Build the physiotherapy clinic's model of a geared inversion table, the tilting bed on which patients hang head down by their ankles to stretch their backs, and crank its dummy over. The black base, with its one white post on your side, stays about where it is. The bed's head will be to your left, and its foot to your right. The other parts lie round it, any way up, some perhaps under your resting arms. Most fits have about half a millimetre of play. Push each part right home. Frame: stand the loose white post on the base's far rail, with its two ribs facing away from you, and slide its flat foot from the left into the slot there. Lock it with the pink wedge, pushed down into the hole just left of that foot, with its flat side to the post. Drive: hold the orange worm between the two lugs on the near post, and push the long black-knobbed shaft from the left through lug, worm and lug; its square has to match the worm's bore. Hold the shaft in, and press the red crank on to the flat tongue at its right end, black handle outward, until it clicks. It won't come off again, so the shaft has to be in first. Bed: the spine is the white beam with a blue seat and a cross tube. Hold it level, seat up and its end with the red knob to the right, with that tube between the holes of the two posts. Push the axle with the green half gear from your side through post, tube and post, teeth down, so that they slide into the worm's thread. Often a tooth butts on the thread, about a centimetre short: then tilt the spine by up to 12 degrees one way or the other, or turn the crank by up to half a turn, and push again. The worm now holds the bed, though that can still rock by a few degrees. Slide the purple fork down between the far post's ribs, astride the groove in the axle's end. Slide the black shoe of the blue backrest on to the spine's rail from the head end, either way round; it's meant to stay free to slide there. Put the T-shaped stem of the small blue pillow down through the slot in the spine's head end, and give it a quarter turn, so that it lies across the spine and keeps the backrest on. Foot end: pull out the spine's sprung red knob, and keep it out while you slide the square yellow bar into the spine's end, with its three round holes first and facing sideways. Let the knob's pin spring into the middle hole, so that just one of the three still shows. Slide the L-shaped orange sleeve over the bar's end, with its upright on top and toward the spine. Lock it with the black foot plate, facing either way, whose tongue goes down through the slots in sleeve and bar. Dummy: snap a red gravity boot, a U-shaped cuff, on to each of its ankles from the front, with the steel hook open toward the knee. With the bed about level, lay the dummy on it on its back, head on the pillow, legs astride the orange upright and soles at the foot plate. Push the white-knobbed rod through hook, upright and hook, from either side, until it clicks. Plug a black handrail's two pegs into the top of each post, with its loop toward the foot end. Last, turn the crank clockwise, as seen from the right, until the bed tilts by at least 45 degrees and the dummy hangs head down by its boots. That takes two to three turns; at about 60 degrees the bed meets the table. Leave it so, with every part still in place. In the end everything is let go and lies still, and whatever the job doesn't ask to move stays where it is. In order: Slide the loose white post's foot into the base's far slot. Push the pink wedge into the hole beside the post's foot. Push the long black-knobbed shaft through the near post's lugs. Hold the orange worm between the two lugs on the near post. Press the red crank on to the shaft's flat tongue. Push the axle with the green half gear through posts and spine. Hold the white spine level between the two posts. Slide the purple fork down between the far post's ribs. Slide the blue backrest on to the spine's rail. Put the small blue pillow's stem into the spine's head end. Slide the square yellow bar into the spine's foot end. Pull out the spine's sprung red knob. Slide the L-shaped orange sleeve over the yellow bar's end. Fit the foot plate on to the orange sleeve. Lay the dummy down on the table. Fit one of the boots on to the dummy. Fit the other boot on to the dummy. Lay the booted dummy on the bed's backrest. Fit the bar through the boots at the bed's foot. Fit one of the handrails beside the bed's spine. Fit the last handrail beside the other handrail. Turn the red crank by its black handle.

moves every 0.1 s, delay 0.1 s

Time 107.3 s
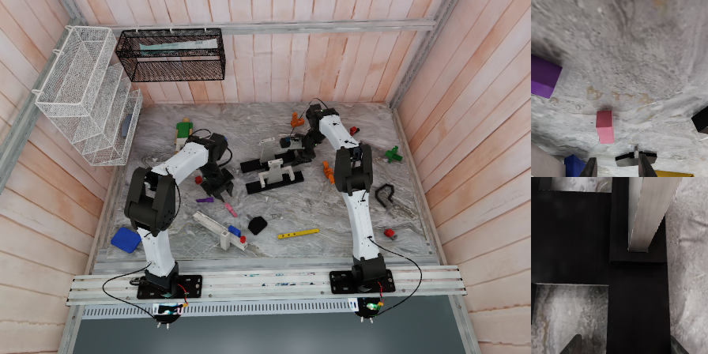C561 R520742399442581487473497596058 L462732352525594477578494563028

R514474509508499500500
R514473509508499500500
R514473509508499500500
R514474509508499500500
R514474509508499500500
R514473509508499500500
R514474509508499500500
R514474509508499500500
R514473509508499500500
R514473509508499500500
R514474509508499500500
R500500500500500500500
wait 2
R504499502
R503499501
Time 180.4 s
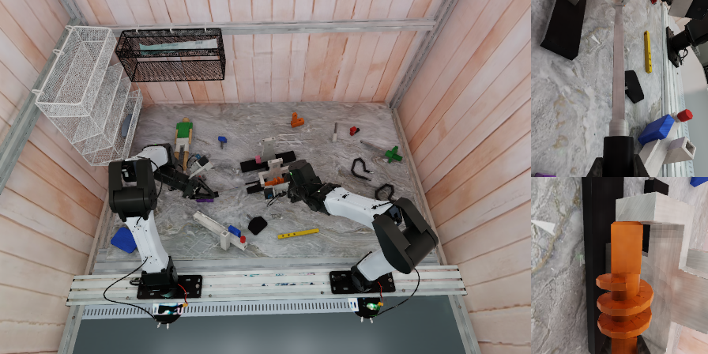C561 R514724367465570563480429568016 L451725350586544476518429432020

R501487504
R501487503
R500487502
R500488502
R500488502
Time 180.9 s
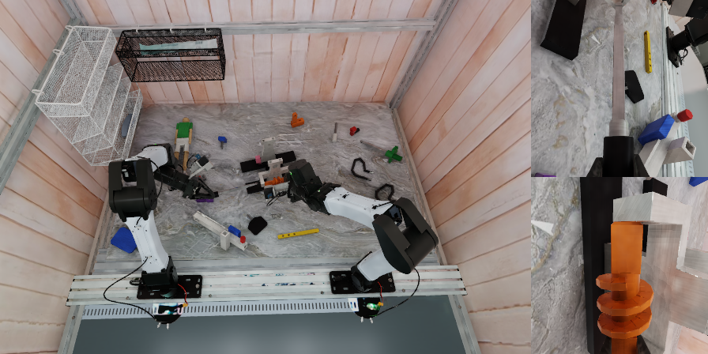C561 R514724367466570563480429568016 L451725350586544476518429432020

R500488502
R500488502
R500488502
R500489501
R500492500
R500497499
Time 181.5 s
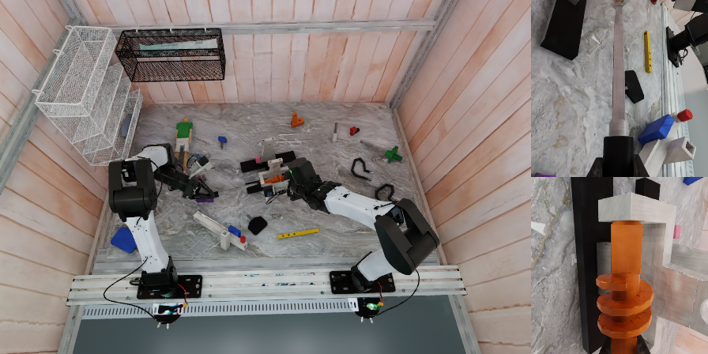C561 R514722367466569564481428567016 L451725350586544476518429432020

R501499500
hold
R501502500500500499490 L502498501502501501490
R500504499499499499490 L504496503504501501490
R499505499 L506496504504501502490
R499506500 L506496505505500502490
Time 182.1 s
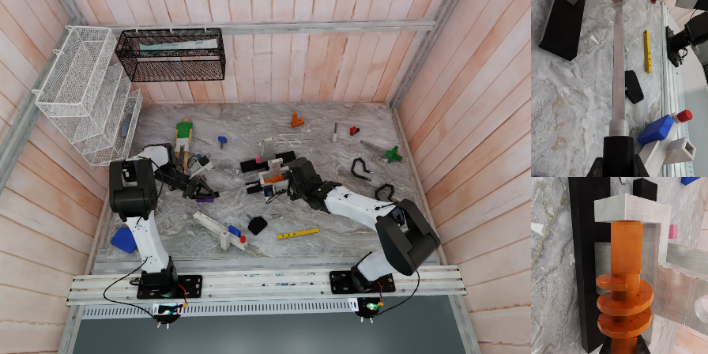C561 R514721367466569564482428567016 L452725350586544475517429432020

R498507501 L503498504504499501490
R497507502498498499490 L500498504503499501490
R497506503499498499490 L499497503
R497505504500499499490 L499497502
